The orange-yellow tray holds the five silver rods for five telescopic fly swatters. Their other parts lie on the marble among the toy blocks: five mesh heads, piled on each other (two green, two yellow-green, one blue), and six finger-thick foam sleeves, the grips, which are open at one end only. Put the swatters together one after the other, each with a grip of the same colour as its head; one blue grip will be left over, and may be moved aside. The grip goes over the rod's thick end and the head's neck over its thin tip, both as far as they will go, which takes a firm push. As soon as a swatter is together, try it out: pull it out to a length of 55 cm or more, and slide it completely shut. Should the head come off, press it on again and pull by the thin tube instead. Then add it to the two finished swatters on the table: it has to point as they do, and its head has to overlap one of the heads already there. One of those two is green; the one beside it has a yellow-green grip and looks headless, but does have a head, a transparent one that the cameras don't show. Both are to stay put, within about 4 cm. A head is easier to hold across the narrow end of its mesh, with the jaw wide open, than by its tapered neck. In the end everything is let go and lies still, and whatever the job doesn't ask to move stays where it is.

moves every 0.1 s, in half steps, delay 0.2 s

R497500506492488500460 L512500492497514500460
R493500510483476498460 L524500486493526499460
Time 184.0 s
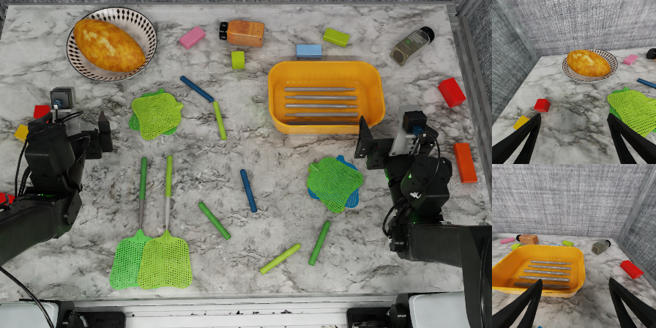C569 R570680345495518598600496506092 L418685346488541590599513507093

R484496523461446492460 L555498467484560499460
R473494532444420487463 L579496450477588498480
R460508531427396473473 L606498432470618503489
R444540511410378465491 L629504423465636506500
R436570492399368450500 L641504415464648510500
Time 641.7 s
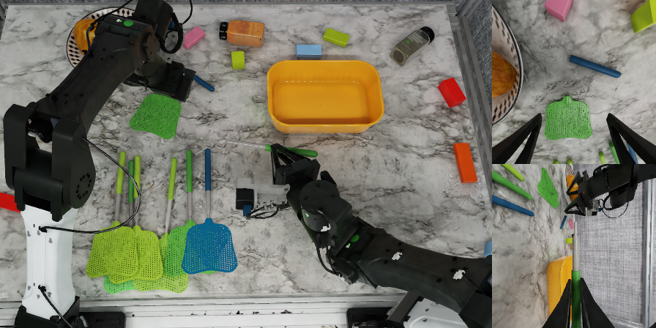C569 R515676327462528588503405532012 L458699370511597522594497467091

L496508502
hold
L501496501
L503496500
L503496500
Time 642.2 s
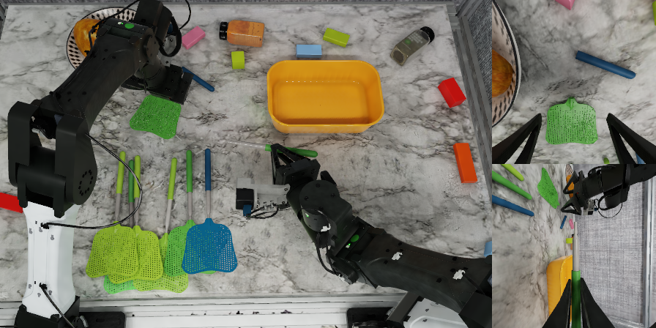C569 R515676327462528588503405532012 L456702370509598520595498469091

L503496500
L503496500
L503496500
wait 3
L496510502
L489524503503502500500
L490524502
L490530496
L493526499
L496520499
L494516497
L493514496
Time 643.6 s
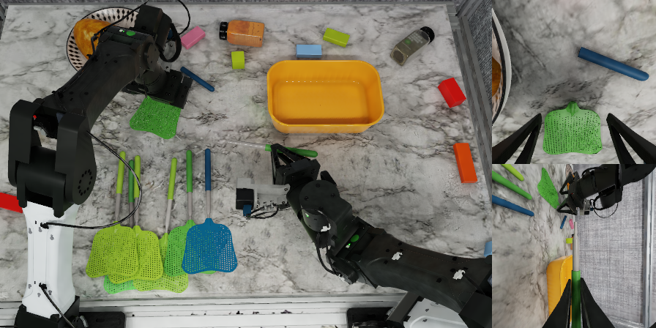C569 R515676327462528588503405532012 L456707369509597520595498469091

L493514493
L493510490
L493502490
L491504486
L489504482
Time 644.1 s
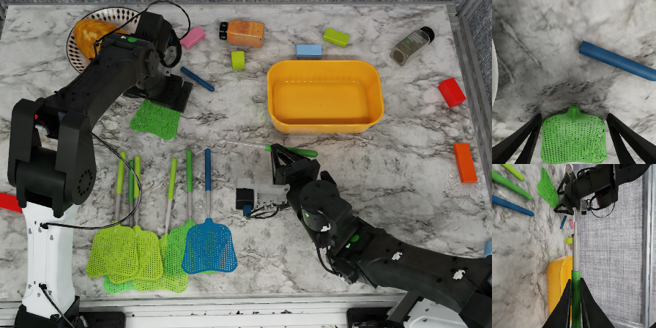C569 R515676327462528588503405532012 L456709369509597522595498469091

L488504475
L488504475
L488504478493502502500
L489504479493502502500
L488504481493502502500
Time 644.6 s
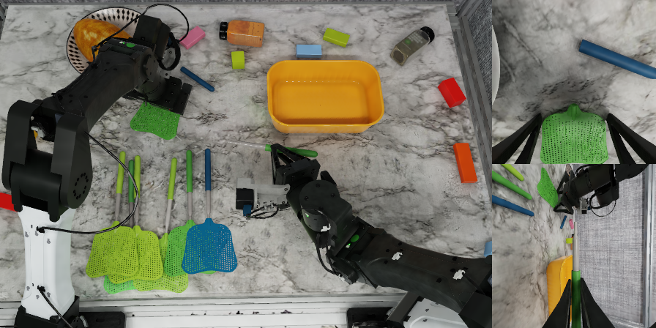C569 R515676327462528588503405532012 L455709369510597524595498469091

L488504481493502502500
L488504481493502502500
L489504482493502502500
L492502485493502502500
L494502489
L497502492
L498502493
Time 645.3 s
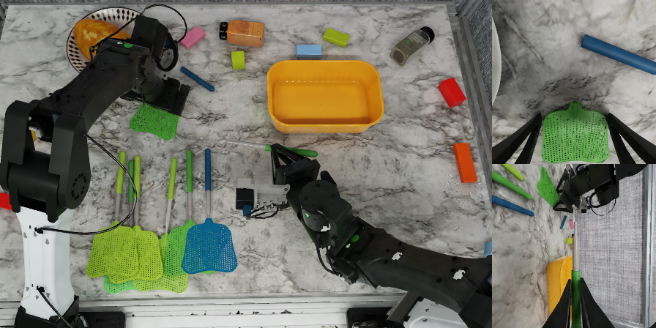C569 R515676327462528588503405532012 L454709367510597523595498468091

L500502494
L501502496
hold
hold
hold
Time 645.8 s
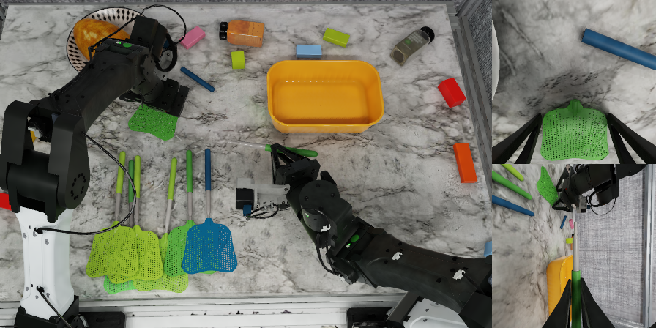C569 R515676327462528588503405532012 L454709367509597521595498467091

hold
L503502500500498500460
L503502500500498500460
L501502501500500500460
L501500501500500500460
L501502501500500500460
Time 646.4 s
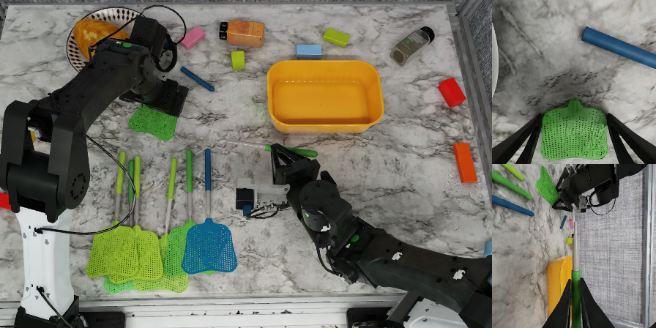C569 R515676327462528588503405532012 L454709367509597521595498467089

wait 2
L501482501503502500490
L501462501503504500490
L507424493503520500490
L512386487504536498490
L527370474510566495490
L540364460517588491490
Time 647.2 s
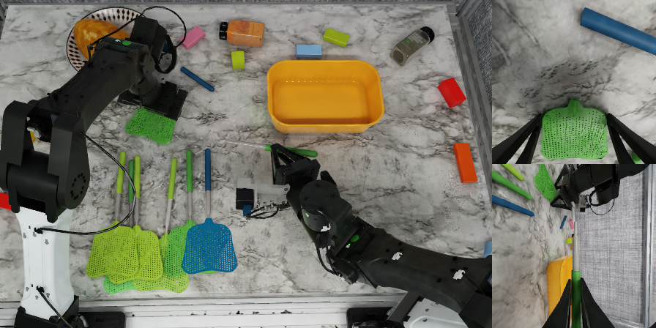C569 R515676327462528588503405532012 L453707362508599513593497463089

L549382439515608490490
L556406421512620490490
R493498502 L563428411508628491490
R486498503 L563436406508630491490
R475496507 L563434408510628490490
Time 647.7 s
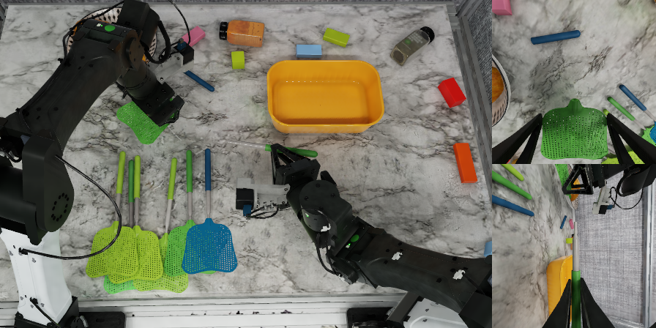C569 R515676327462528588503405532012 L459688351519598508557495418089

R462492508503502500490 L560430409509624487490
R464488510 L568436424509602487490
R475488509 L573444439509580487490
R490486510503506503490 L567452466511552488490
R495484509502506504490 L556460484511530488490
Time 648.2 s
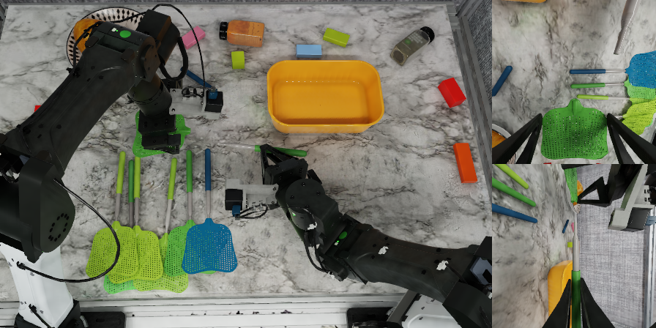C569 R510678328461530587500405533012 L470681334521597491493492401089

R495486506 L535468500511514488490
R496490504 L523474505508508488490
R497494503 L517476508508506488490
R497494503 L519476509508506488490
R497494503 L517476511510504490490
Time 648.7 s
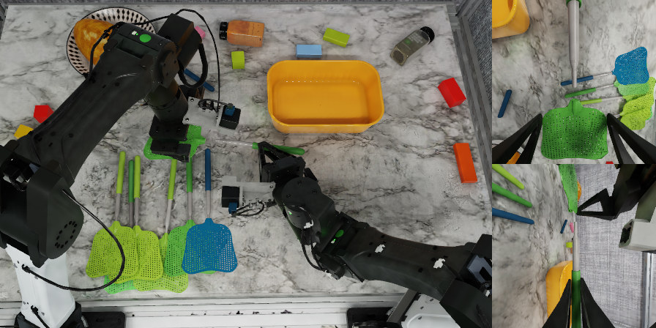C569 R509677328462529588501405532012 L475679331521597489482492402089

R499496501 L517476511510504490490
L516480509508504491490
L513482509507504493490
L509486508508502494490
L506490505506502497490
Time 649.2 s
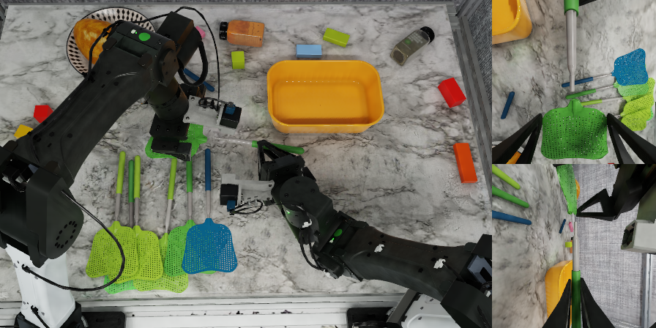C569 R509676329463529589503405532012 L476678332524597490481494402089

L503496500
hold
hold
hold
L497502500
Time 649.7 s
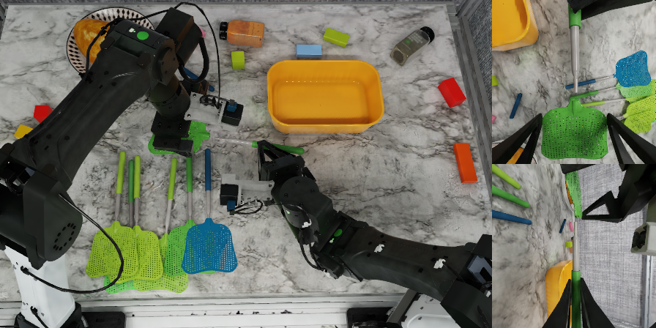C569 R509676329463529588503405532012 L477676333526596492479498402089

L496502499
L496502499
L497502497
L499502499
L497502497
L500502497
R499500499500500503490 L501502496
L503502494
R499500499499500504490 L505502494499502501490
L505502494
L504502496
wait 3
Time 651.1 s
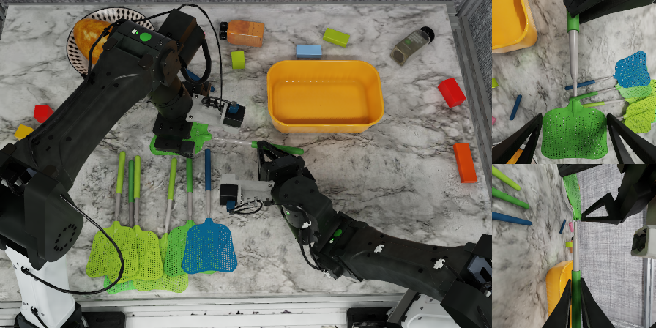C569 R509676328463529588504405532012 L478676332525596492479497402089

hold
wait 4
R501504499501498496490
R501504499503498494490
R501504499503498491490
R501504499504498490490
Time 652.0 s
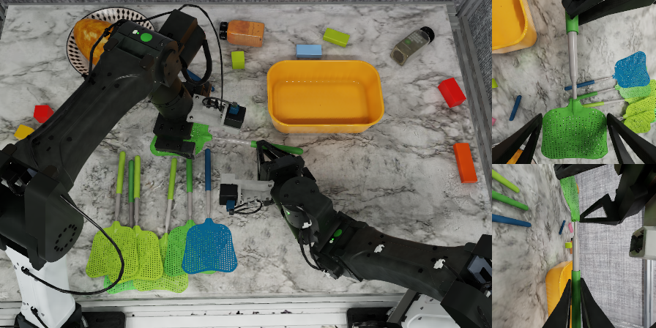C569 R509675328462528588505405532012 L478676332525596492478497402089

R501504499503498491490
R501504499503498491490
R501504499501498493490
R501504499
R501504499
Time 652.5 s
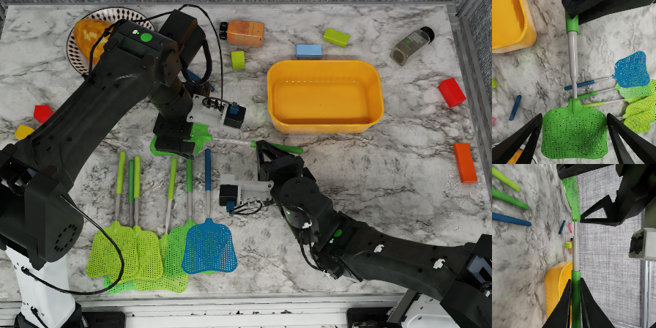C569 R508675328462528588502405531012 L478676332525596492478497402089

R501504499
R501504499
R501504499
R501504499
hold
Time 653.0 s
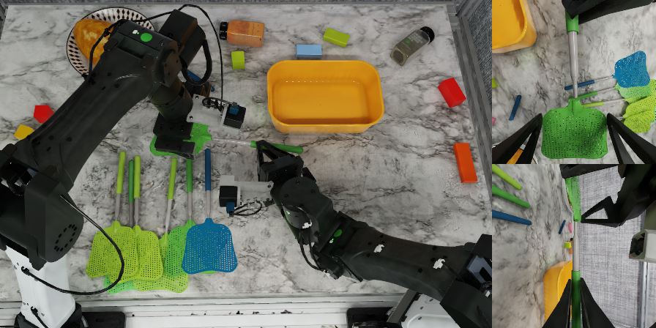C569 R508676328462528588500405530012 L478676332525596492478497402089

hold
hold
hold
hold
hold
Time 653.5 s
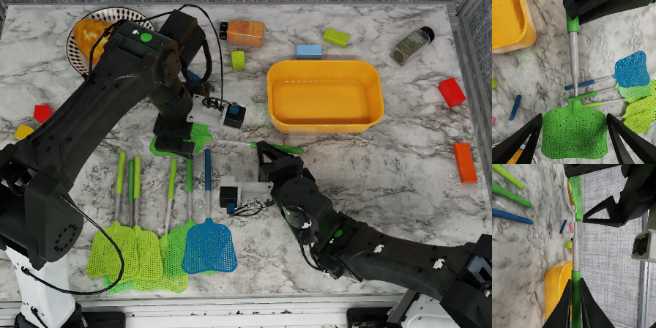C569 R509676328463529588499405531012 L478676332525596492478497402089

R501498501500502503490
hold
R500498500500502506490
R500498500499502507490
R499496501497502509490
R499494501497502509490
R499494501499502507490
R499494501500502506490
R499494501
R499494501
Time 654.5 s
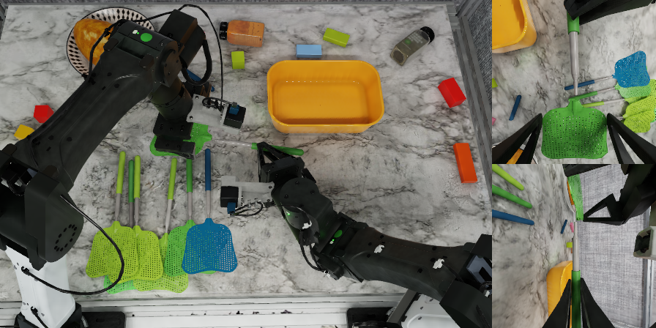C569 R509677328463529588502405533012 L478676332525596492478497402089

R499494501
R499494501
R499494501
R499496501
R500496503
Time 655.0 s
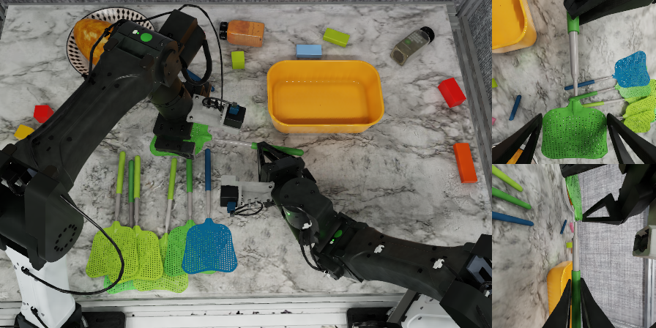C569 R509676328462529588504406533012 L478676332525596492478497402089

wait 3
L501500499
L503500497499498499490
L506500497499496499490
L507500495
L507500495499496499490
L507500495
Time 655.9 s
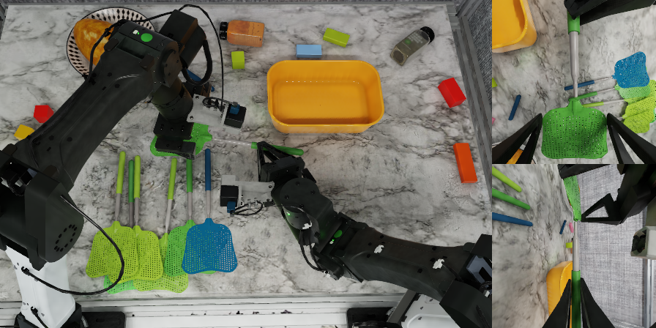C569 R509676328463529588504405532012 L478676331525596491480497402089

L506500497
L508500497
L510500498
L511500497
L508500500
